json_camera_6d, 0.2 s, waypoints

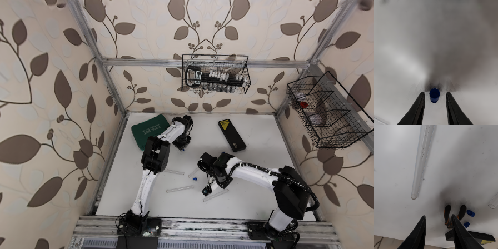R 175 289 850, 17 51 85, -66 -58 48, 36. L -26 147 1033, 2 62 78, 68 -58 45, 31. Camera 918, -1 -63 -78
{"right": {"position": [0.175, 0.289, 0.850], "rotation": [-0.731, 0.641, -0.236, -0.661, -0.578, 0.478], "gripper": 0.036}, "left": {"position": [-0.026, 0.147, 1.033], "rotation": [-0.733, -0.522, 0.435, 0.679, -0.583, 0.445], "gripper": 0.031}}

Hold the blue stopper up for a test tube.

{"right": {"position": [0.175, 0.289, 0.850], "rotation": [-0.731, 0.640, -0.236, -0.661, -0.579, 0.477], "gripper": 0.036}, "left": {"position": [-0.028, 0.142, 1.025], "rotation": [-0.738, -0.517, 0.434, 0.675, -0.580, 0.456], "gripper": 0.032}}
